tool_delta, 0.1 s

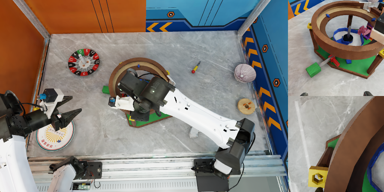R -31 656 182, -27 96 1, 10 2 100, 18. L -243 565 185, 70 44 56, 64 -2 -77, 56. Camera 837, 0 93 36, 100 0 0

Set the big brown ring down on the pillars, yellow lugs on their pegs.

R498501508500500500482 L500500500500500500499
